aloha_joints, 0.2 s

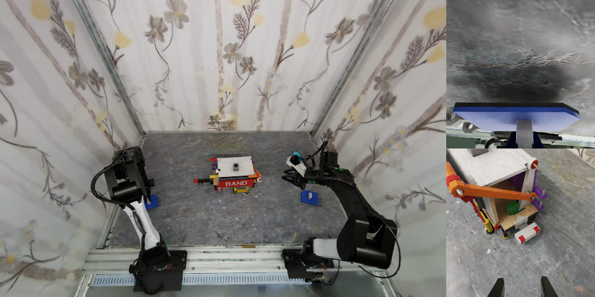R joints -12 77 55 -43 -51 -61, 309 -237 176, 41 71 -58, 87 -50 1, 30. L joints 22 124 90 -88 -1 -1, 252 416 46, -51 -16 -85, 36 -93 -5, 12. Camera -127 63 893, 64 -2 -77, -1 -100 1
[0.386, 2.157, 1.566, -1.528, -0.024, -0.026, 0.12, -0.214, 1.351, 0.963, -0.746, -0.886, -1.056, 0.32]

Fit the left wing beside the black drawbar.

[0.378, 2.105, 1.562, -1.529, -0.015, -0.012, 0.00, -0.214, 1.351, 0.963, -0.746, -0.886, -1.056, 0.32]
